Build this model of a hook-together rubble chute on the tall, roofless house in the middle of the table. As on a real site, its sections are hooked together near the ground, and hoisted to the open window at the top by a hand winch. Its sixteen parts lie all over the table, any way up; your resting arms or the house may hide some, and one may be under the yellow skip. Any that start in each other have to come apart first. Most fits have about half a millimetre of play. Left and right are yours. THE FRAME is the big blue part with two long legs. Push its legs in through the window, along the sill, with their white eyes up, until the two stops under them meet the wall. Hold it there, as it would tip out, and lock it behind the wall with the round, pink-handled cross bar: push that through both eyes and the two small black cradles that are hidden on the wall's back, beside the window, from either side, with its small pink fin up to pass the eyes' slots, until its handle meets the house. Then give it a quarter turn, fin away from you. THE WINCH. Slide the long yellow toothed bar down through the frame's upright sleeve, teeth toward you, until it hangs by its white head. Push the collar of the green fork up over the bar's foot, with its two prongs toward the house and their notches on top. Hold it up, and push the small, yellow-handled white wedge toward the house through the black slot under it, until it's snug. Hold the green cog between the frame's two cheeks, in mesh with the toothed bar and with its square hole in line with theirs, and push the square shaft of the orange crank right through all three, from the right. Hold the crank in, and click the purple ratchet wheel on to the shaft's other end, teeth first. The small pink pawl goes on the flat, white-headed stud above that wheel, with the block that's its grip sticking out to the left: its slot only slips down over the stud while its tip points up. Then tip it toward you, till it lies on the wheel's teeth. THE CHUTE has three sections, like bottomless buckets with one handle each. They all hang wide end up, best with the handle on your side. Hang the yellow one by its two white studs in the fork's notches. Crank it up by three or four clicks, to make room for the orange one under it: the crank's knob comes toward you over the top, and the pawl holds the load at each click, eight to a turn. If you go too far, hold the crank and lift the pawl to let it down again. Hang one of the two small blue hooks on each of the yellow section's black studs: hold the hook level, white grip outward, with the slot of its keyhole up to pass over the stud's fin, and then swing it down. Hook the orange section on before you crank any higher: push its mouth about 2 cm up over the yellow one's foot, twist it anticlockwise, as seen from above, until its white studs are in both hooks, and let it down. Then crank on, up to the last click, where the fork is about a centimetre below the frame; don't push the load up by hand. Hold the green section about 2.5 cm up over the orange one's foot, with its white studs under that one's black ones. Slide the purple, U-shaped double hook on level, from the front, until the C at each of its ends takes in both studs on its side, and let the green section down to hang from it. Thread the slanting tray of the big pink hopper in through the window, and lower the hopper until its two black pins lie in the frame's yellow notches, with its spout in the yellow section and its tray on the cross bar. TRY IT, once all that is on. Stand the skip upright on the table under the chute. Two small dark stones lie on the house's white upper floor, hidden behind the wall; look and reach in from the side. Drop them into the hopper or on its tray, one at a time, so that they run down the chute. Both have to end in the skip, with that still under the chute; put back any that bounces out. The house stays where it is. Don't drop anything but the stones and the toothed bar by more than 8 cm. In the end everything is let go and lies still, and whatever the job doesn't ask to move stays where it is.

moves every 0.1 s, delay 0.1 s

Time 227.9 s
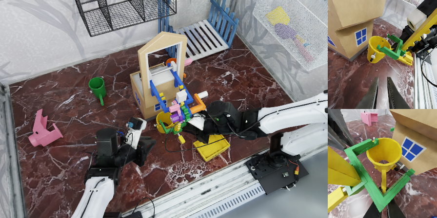C559 R512698345421557524523492597009 L486691330566546559574470440020

R507511508500505495492
R506509507500505496492
R505507505499503497492
R503504504499502498492
R502502502
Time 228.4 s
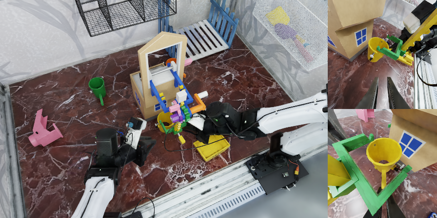C559 R513701346424560526526491596009 L486691330566546559574470440020

hold
hold
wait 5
R500497502500502502492
R500495505499505504492
R501495506499505505492
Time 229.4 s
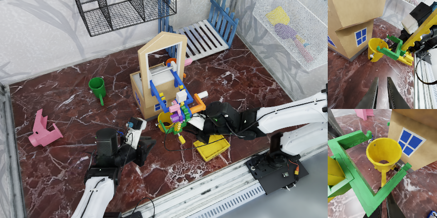C559 R514701347425561527527492596009 L486691330566546559574470440020

R502496506499505505492
R501496504500503504492
R501498502500502503492
R502498501
R502499501
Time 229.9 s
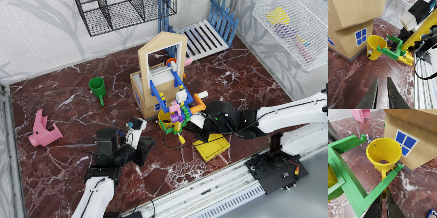C559 R514701348425560528531494595009 L486691330566546559574470440020

R502499501
R502499501
hold
hold
hold
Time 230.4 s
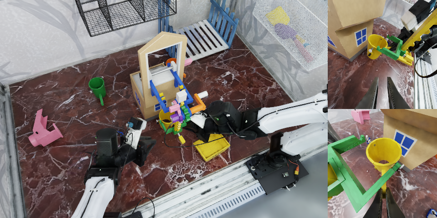C559 R514700348424558529532494595009 L486691330566546559574470440020

hold
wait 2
R502499498500500498492
R504498498499501497492
R504495497
R503494497499500497492
